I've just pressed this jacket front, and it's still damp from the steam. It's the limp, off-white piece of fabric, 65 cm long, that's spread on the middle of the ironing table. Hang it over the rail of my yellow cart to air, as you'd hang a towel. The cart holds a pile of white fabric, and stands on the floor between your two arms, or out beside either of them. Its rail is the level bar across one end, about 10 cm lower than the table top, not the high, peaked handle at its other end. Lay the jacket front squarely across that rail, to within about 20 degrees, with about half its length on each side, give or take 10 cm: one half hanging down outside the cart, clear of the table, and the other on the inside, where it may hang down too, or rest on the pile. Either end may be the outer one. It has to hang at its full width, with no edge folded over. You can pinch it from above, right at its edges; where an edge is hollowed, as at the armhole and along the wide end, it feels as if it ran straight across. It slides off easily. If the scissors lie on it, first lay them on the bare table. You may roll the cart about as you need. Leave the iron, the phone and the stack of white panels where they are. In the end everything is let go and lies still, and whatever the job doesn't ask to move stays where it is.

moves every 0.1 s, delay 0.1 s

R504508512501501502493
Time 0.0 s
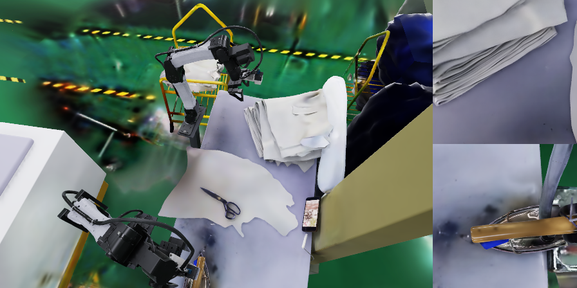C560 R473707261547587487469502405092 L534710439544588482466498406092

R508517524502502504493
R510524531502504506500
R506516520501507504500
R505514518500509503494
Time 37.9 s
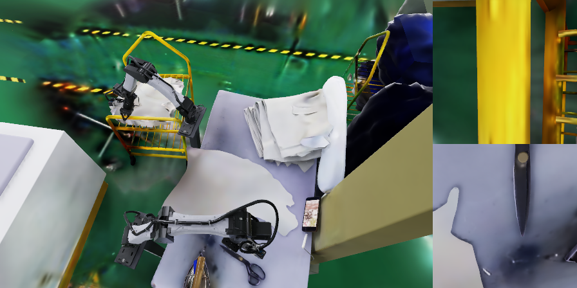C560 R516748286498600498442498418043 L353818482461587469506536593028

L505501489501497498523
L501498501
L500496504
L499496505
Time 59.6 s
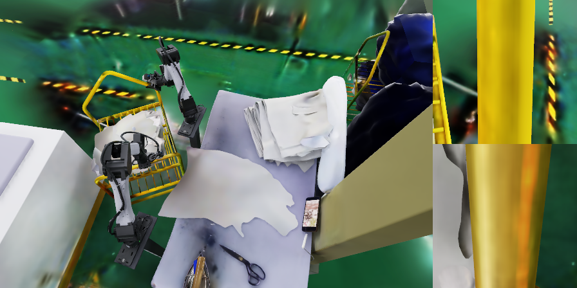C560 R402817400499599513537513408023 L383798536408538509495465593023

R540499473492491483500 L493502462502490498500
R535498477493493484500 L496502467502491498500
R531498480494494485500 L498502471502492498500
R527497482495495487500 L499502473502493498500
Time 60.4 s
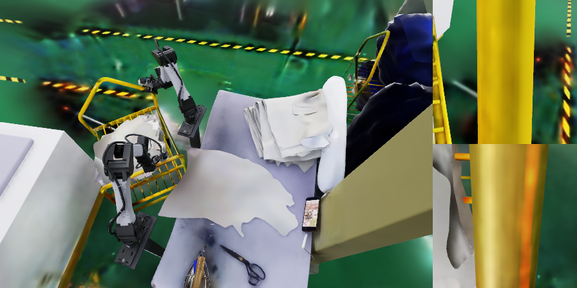C560 R409818394508599507545503411024 L378798528408538502487465593023

R527496482493496485500 L500502473502493498500
R526496484494496486500 L501502476502494498500
R523496487496497488500 L503501480502495499500
R521496489497498489500 L504501483502496499500
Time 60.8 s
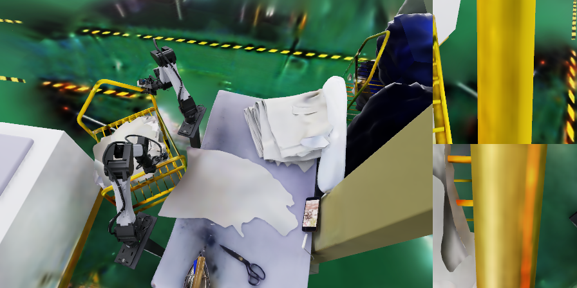C560 R411818392512599503547497412024 L377798525408538499485465592023

R520496490497498490500 L505501484502496498500
R520496490497498490500 L505502484502496498500
R519496491498498490500 L504501485502496499500
R517496492498498491500 L504501487502497499500
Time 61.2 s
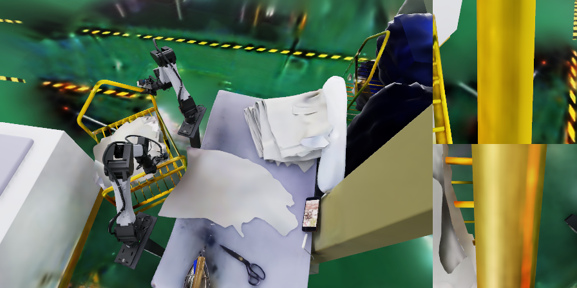C560 R412818391514599502548495412024 L377798524408539499484465592023

R515496493498499493500 L504501488502497499500
R514496494499499493500 L504501489502497499500
R512496495499499494500 L503501491502497499500
R509496497500500496500 L501501493502498499500
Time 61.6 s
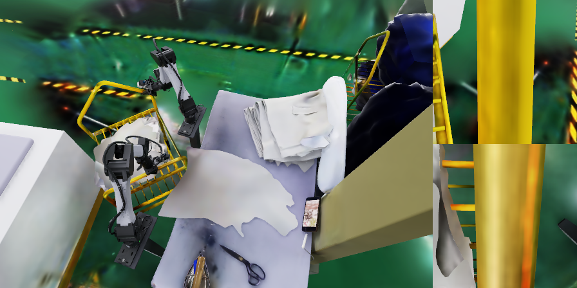C560 R414818389518598501549492413023 L378798522408539497483465592023

R505496500 L500501497
R501496502
R498496504 L500501503
R497497505502502502500 L500501504
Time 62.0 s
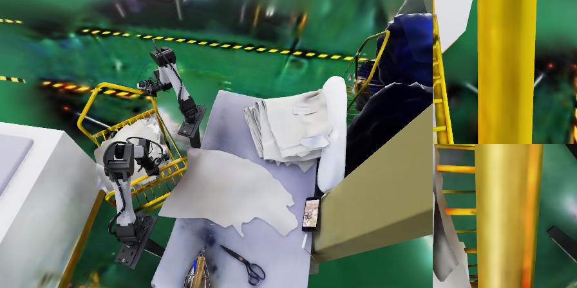C560 R416818388521598500550489414023 L378798520408539495481466592023

R496497505502502502500 L500501504
R502497502501499500500 L499500501502500500500
R508498499500497499500 L498500497502499500500
R515499495499495497500 L496501491502497499500
R521500491497494495500 L494501487502496499500
R525500490496493493500 L491501482501494500500
R526500490495492492500 L489502478501493500500
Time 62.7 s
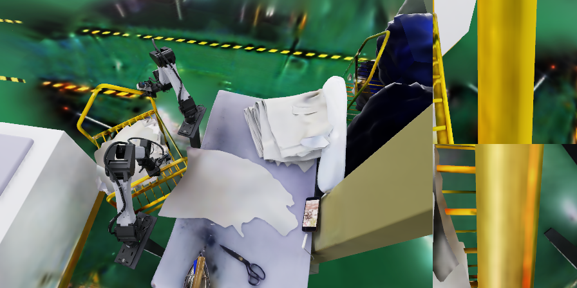C560 R420818386522597499552487416023 L377798517408540493478465591023

R527500490496491491500 L485502475501492500500
R527500491497491492500 L482502474501491500500
R527500493498490493500 L478502474501490500500
R525500496499490495500 L474502476501490500500
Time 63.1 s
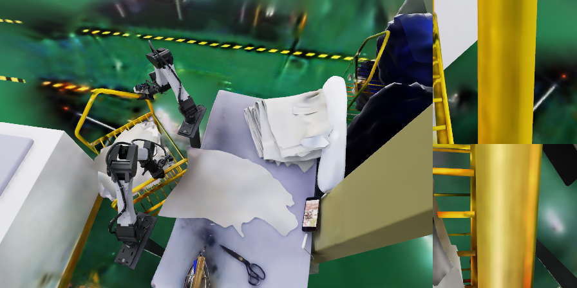C560 R426817382527596497559481421023 L372798510410540485470466589023

R522500499499489496500 L469502478501489500500
R519500503500488497500 L465502479501489501500
R514500507501488498500 L460502481501489501500
R509500510502487499500 L458502482502489501500
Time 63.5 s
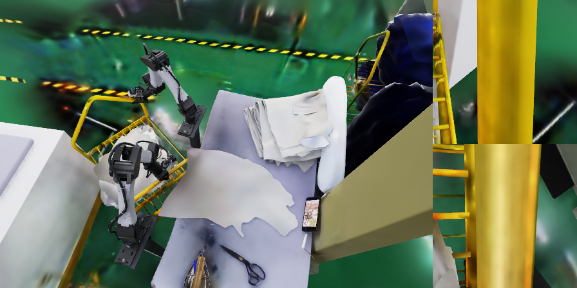C560 R432818381530595498567478429023 L363798500413540472458467585023

R505500510502490500500 L466502489502493501500
R502500510502491500500 L466502490502494502500
R500500512502490501500 L463503489502493502500
R498500514503491501500 L463502491502494502500
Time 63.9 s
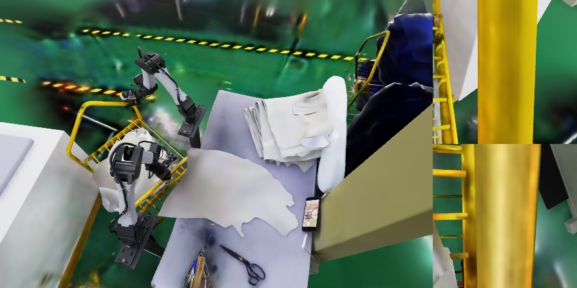C560 R433818381531595501573476436023 L353798494416540462449468580023

R495500515503490502500 L459502488503493502500
R494500515503490501500 L458503487503493501500
R492500516503490501500 L457503488503494501500
R490500516503490501500 L456503487503494502500
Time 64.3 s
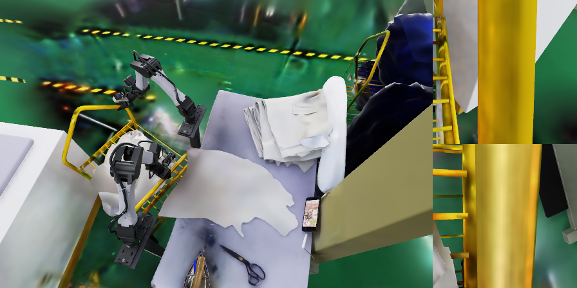C560 R433817383530595504580477444023 L342798487421540453440469574023

R488500517503490501500 L455503486503494502500
R487500518503490502500 L456504487503495502500
R486500519503490502500 L457504488504495502500
R487500519503491502500 L461504490504496502500
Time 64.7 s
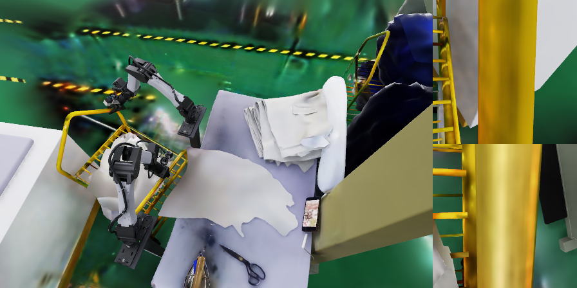C560 R431817385530595506584477452023 L330798479427539445433469567022

R488500519504491502500 L465504493504497502500
R490500518504493502500 L474505499504499503500
R490500518504494502500 L477505502504500503500
R490500518504494502500 L479505503504500502500
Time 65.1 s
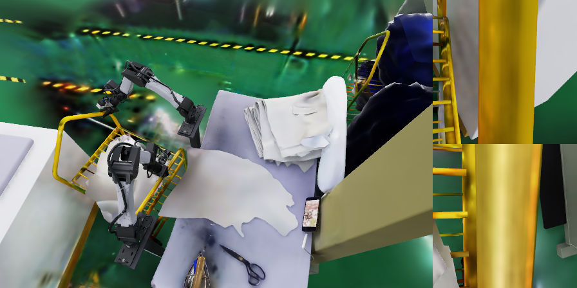C560 R429817386529595507587477457023 L323798474430539440429469563023

R490500518504494502500 L478505503504500502500
R490500518504494502500 L479505503504501503500
R491500517503495502500 L481505504504501503500
R491500517503495502500 L482506504504501502500
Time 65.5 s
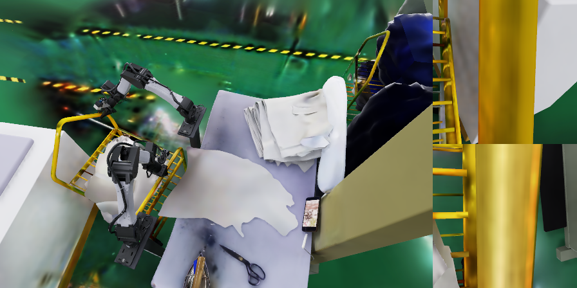C560 R428817387529595508588477459023 L320798472432539438427470561023

R491500517504495502500 L482506504504501502500
R491500517504495502500 L482505504504501503500
R492500517503495502500 L484505505504502503500
R492500516503496502500 L486506507504502503500
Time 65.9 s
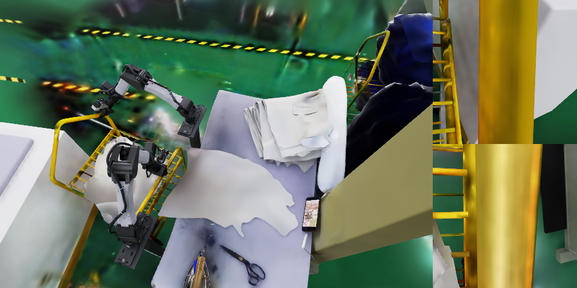C560 R427817387528595509589477461023 L317798471433539436426470560023

R493500516503496502500 L488506508504503502500
R493500516504496502500 L489506508504503502500
R493500516504496502500 L489506509504503502500
R493500516503496502500 L489506509504503502500
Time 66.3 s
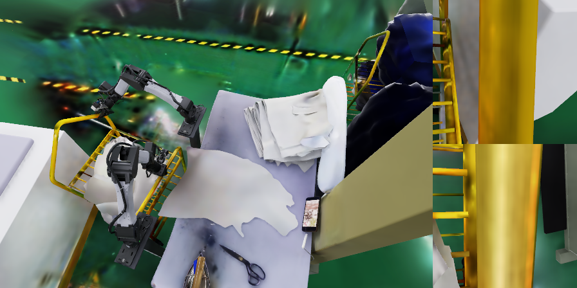C560 R427817387528595509589477461023 L317798470434539436425470559023

R494500515503497502500 L489506509504503502500
R494500514503497502500 L490506509504503502500
R494500511503498502500 L492506509504503502500
R495500507 L495506508503503501500
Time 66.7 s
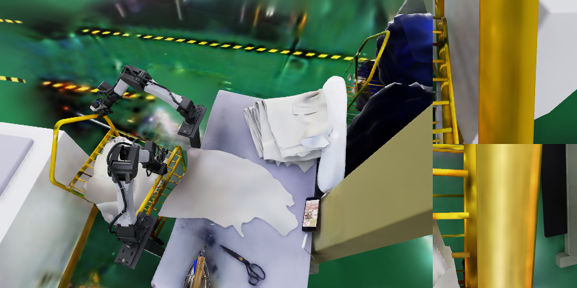C560 R427817390528595511590478463023 L315798471433539437426468559023

R496500504 L497506508502503501500
R497500504 L497506507502503501500
R497500503 L498506507502503500500
R497501502 L499506507502502500500
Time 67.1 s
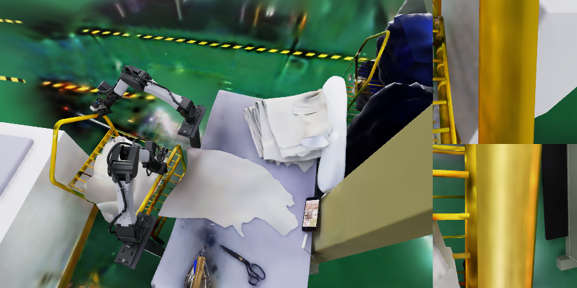C560 R427817390528595512590478463023 L315799471432539437426467559023

R498501501 L499506507
R498501501 L499506507
R498501501 L499505506
R498501500 L500505506
R498500500 L500505506
R500500499500500500523 L501506503501501499528
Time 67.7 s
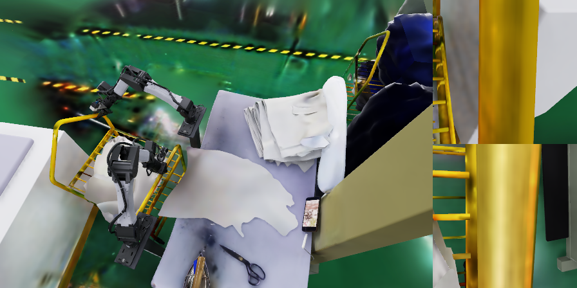C560 R427817391528595512591478463023 L314799471432539437427467559023

R502500498499500499523 L502507500501500499528
R498488489497500499512 L512496506498499499515
R494477479494500499500 L520481514495499499500
R494475479495500499500 L521477513494499499500
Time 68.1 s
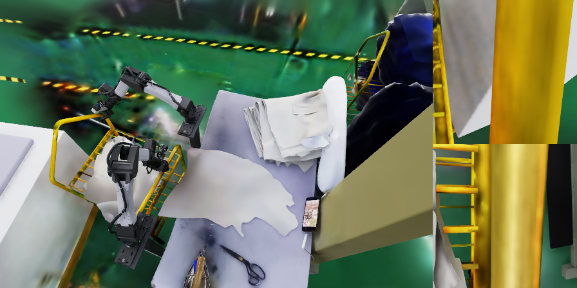C560 R426814393527595514591480464045 L317805472433544441426464557050

R494467482497500500500 L523464520493499500500
R496467475495501502500 L526458523492499501500
R497473473493501502500 L524456519492499502500
R499470472493501505494 L525455516492500503500
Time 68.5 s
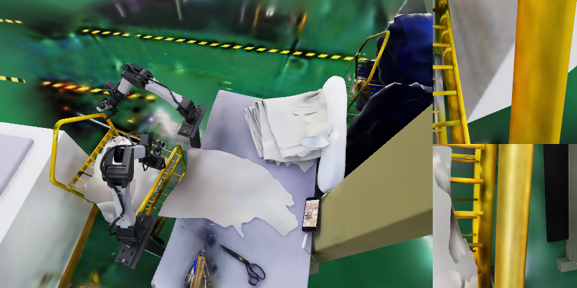C560 R424802393525596515592481465045 L324804479432546443427465558051

R501469469491500507494 L526454514492500503500
R501465472492499509500 L527452513492501504500
R506462476493499510493 L527451516492503504500
R508461477493498511493 L528451516492504505500
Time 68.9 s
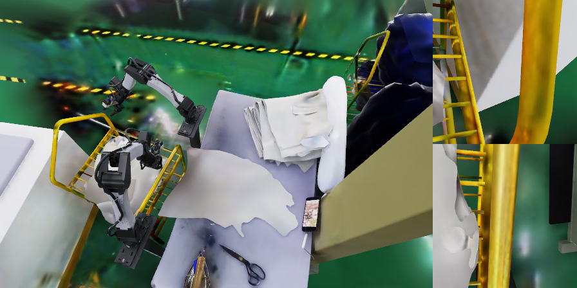C560 R423790386517598508593487466036 L333801484431547445428466560051

R507462475492498511500 L528452516492504505500
R511465472492497511495 L532452516492505504500
R515468470493497511495 L535452517493506505500
R514477473494497509500 L529454514493505505500
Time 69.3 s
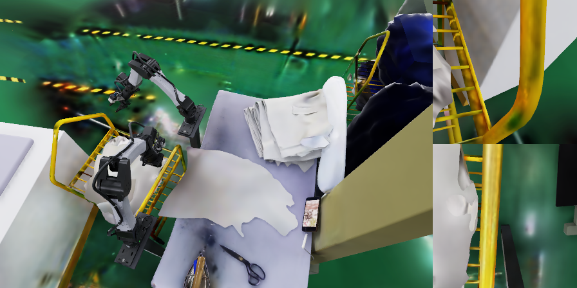C560 R427777381506600502594495467029 L343796489427546450433465565051

R520488471495497506500 L528456514493505505500
R524496467496497504500 L529457512492504505500
R528500462495497503500 L530459512492504505500
R529506455493497503500 L529458513493505505500
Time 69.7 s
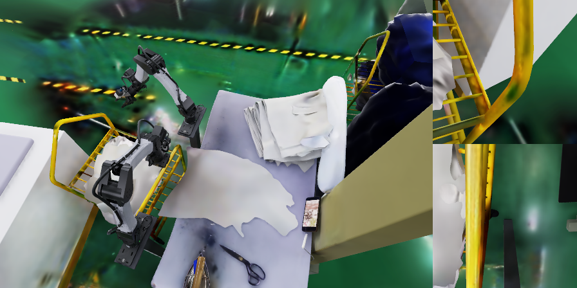C560 R436772376502600504595500467029 L352791495424546455438465570051

R527511454492497503500 L529459511493505505500
R524513455492497503500 L527460508493504505500
R518511461493497502500 L523463506493503505500
R507509471495497502500 L521466504492502505500
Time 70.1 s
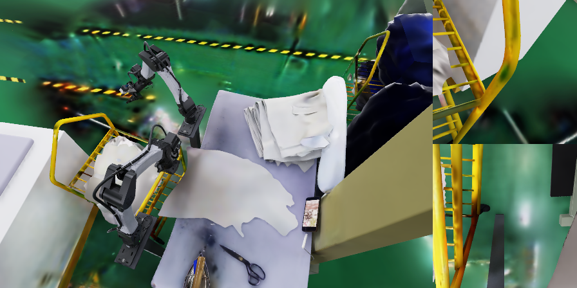C560 R446773368501600502595500467029 L359787499420546461442463573051

R499508477495497502500 L520468502492502505500
R494508479494498503500 L519468501492502505500
R494508479494499503500 L517468500492501505500
R494508479494500503500 L514469500492501505500
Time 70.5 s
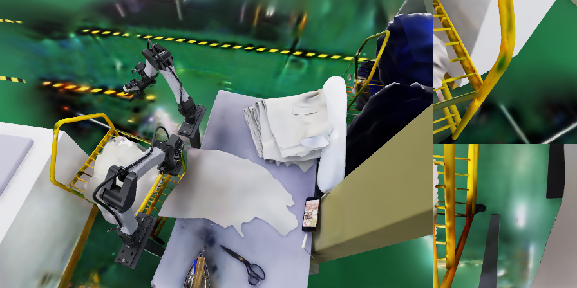C560 R447773367501600503595500470029 L364785502419546463445463575051

R494508479494500503500 L513470499492501505500
R495507483495500502500 L513471498492501504500
R497504489497500501500 L513471497492501504500
R498501494 L512471498492501505500
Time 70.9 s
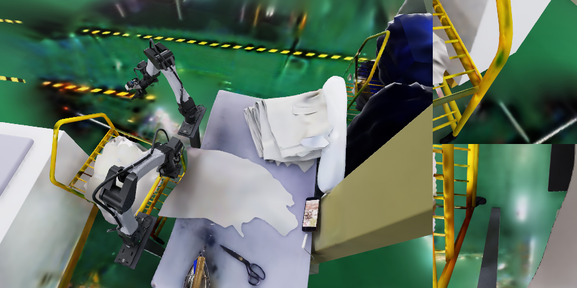C560 R446775364499600499595500470029 L367784503419546464446463576051

R499500496 L510473497492500505500
L508474495492500505500
L506474494492500505500
L505474494492500505500
